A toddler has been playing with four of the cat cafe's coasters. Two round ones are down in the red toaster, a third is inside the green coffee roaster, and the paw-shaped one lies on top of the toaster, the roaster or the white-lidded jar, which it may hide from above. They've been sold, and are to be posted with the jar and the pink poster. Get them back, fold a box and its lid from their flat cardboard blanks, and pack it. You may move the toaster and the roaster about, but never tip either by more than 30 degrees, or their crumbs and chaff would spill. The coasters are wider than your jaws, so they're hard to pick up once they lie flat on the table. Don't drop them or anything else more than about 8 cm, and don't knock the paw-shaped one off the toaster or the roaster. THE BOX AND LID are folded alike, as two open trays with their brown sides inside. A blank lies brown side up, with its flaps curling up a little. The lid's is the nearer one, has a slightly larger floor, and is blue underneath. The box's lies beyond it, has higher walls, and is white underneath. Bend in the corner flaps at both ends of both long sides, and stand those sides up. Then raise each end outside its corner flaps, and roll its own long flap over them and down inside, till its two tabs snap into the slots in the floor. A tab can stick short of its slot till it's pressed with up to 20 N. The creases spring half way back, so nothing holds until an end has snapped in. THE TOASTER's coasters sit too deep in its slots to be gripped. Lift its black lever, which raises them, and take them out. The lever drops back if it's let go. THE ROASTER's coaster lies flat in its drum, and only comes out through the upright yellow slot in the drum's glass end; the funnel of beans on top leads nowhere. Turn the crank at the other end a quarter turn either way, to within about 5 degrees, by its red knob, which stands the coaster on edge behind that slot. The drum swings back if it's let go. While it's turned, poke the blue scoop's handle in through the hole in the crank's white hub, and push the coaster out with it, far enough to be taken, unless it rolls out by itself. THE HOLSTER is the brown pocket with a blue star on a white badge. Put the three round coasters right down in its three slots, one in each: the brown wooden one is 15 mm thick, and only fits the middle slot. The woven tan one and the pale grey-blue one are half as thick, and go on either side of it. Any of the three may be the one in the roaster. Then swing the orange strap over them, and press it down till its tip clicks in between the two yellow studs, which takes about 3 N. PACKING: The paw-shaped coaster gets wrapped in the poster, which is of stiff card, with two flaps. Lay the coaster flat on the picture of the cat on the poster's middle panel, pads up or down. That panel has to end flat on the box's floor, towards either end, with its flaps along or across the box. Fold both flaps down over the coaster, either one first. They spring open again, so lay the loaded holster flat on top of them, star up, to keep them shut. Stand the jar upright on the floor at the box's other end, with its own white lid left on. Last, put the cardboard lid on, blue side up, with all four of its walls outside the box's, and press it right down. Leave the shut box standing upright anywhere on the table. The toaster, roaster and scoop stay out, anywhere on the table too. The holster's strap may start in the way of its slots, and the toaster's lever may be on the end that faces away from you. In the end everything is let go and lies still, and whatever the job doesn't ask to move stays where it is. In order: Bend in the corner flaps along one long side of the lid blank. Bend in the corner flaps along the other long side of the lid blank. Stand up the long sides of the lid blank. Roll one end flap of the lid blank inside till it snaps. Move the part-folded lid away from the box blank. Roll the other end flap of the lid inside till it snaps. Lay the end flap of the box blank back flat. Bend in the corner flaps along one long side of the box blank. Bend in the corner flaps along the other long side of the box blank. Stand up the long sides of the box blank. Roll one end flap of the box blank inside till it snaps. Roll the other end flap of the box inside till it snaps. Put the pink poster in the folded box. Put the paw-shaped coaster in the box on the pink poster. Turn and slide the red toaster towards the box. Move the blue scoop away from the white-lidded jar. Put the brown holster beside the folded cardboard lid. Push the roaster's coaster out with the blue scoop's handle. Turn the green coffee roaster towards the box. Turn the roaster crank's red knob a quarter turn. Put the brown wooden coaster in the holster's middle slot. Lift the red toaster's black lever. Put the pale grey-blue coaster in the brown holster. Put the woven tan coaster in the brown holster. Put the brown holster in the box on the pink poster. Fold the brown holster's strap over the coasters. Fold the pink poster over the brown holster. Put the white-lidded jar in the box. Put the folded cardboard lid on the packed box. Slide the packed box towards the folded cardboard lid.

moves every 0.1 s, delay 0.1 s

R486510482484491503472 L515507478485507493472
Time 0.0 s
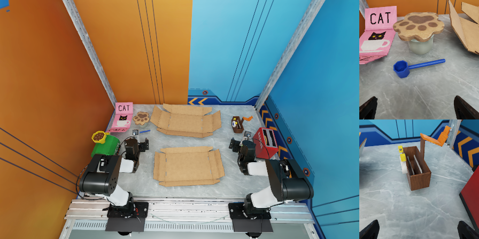C551 R595699369525540588596499473094 L433701375491541591599509506093

R471521463469482506472 L529513456470513487472
R464516451463478509460 L537506441465516483460
R463513446462477511471 L539503435464516481471
R464516437460478512460 L538508427461514480460
R464517430458479513472 L536510420458513480472
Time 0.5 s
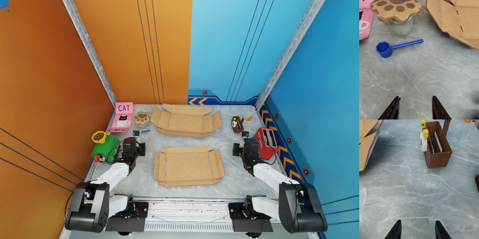C551 R586699359505563577600503491034 L442697362509561578600496491033

R464511425459480515473 L536504416458511480475
R465503423460482516486 L535495414459510480488
R465496420460483518500 L534489413460508480500
R465491418460485519500 L532485412460506480500
R465494416460487521500 L530498413460504480500
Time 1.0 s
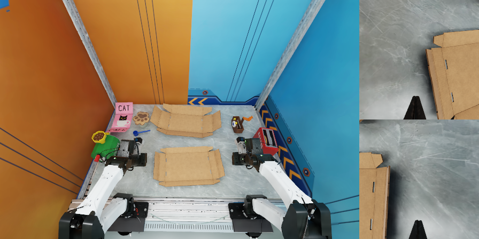C551 R574699336477588542597522507000 L452694335533584543595471486000

R466498414459489521500 L528511414460502481500
R471515431467492519500 L522529430467501485500
R476528450476494516500 L518541446474500488500
R485527466485497510500 L510534464482499493500
R492518477491498505500 L505520479490499497500
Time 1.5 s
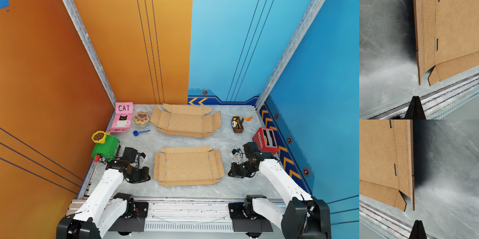C551 R564704313456590503590544501000 L459703310546588507589454499000

R495504492498498503500 L503505493497499498500
R496500496500498503500 L503501497
R496500495499498503500 L503500496
R496500493499498503500 L503500495
R496499493499498502500 L503500495498500498500
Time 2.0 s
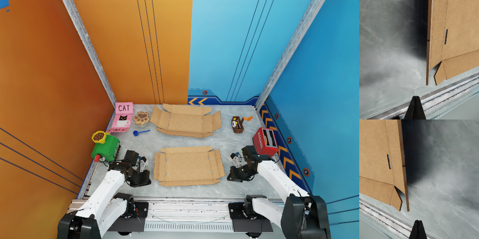C551 R563707311455589500589545500000 L459706308547588504588453501000

R496499493498498502500 L502500494498500498500
R496499494498498502500 L502500494497500498500
R497499494498498502500 L502500494497500498500
R497499494498498502500 L502500494497500498500
R497499494498498502500 L503500494497500498500
R497499494498498502500 L503500494498501498500
R497499494498498502500 L503500494497500498500
R497499494498498502500 L502500494497500498500
R497499494 L502500494498500498500
R498500495 L502500494498500498500
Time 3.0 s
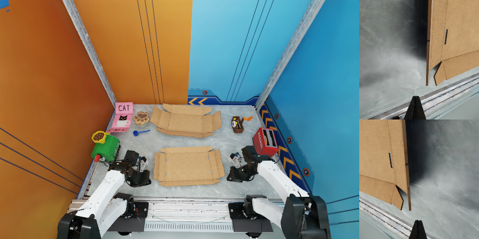C551 R563707310454589500589546501000 L459706308547588504588453502000

R499500496 L502500494498500498500
R499500496 L502500494498500498500
R499500496 L503500494498500498500
R499500497 L503500494498501498500
R499500497 L502499495498500498500
R499500497 L502499495498500498500
R499500497 L502499495498500498500
R499500497 L503499494498500498500
R499500497 L503499494498500498500
R500500498 L503499495498500498500
L502500495497500498500
L502500495497500498500
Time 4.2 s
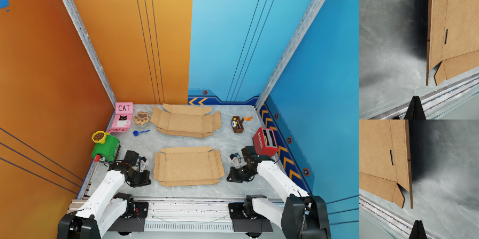C551 R562707309453588498588547501000 L459706308547588504588453501000

L502500495497500498500
L503499495
L503499495
L503498495
L503499495
L503499495
L502499495
L502498495
L502498495
R497508499 L509507495
R494516499501500499500 L514515494498500499500
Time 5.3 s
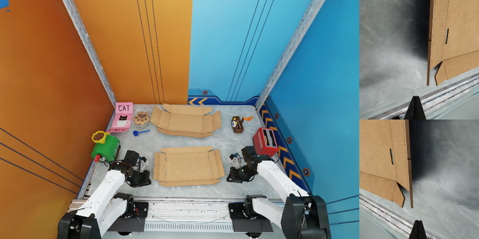C551 R562707309453588498588547502000 L459706308547588503588453502000

R489525500 L518524494
R486528504 L517527498499497499500
R484519509503503499500 L517518504500496499500
R482508512504504500500 L519507508501495499500
R482498515505504500500 L519496510502496499500
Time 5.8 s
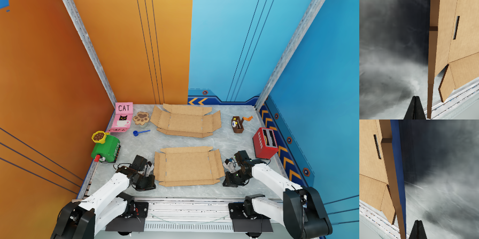C551 R558715306453588493588547503000 L465715305547588499588453500000

R484494514504505500500 L517492509502495499500
R485490514503505499500 L515488511501495500500
R486486517504505499500 L514484513501496500500
R483484519504504499500 L517483515501496499500
R482486518504504500500 L519484514501497499500
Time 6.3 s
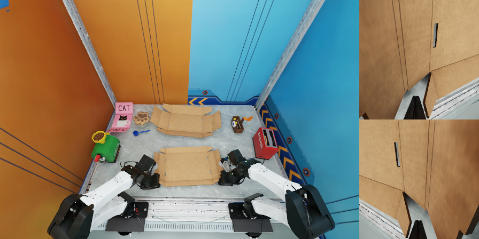C551 R551714307453588494588547503000 L471713306547588500588453501000

R489487515503504500500 L512486510
R497487514503505499500 L504485508
R503481513504504499500 L497479506501498499500
R506475511504503499500 L494475502
R510468509504503499500 L491467500
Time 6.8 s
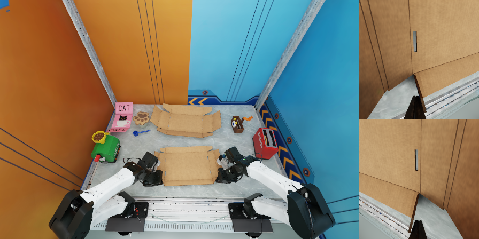C551 R548709309453588495588547502000 L474709309547588502588453502000

R512464507503501499500 L489463497
R508472519 L490471509
R504482531 L493482520497502500500
R500490541 L495491530497502501500
R499493533 L498495522498503500500
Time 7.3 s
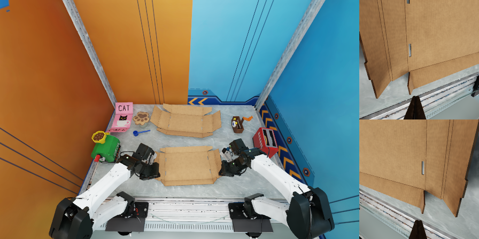C551 R551700316453588496588547500000 L471699316547588505588453504000

R498492536505499500500 L499493525500504499500
R499491541505499501500 L499489531502504497500
R499492550504500500500 L498490540501503498500
R500494540504500500500 L499492530501503498500
R501494538504499500500 L499492529501504497500
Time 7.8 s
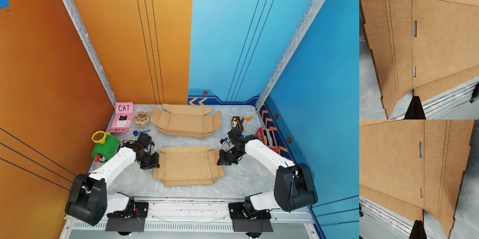C551 R551699331454589495589546500000 L470699329545589503589455506000

R502495540504499500500 L497493531501503497500
R503495550504500500500 L495493539501502498500
R502496538503500500500 L497494529500502498500
R504497536504500500500 L496494528500503498500
R505498538504500501500 L494495531500503497500
